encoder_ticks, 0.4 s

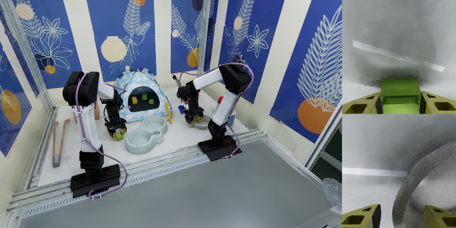R joints 23 76 41 -56 9 15, 181 -261 40, 4 -16 -99, 13 -98 16, 38. L joints -25 100 58 -51 4 -44, 241 180 18, -9 -3 -100, 33 -94 0, 31. Camera -586 180 670, 78 -30 -55, -35 -94 0
2310,2910,2509,1412,2156,2220,38,1762,3180,2702,1463,2094,1545,31

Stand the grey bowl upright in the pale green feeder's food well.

2310,2911,2509,1412,2158,2219,0,1809,3164,2793,1356,2069,1651,15
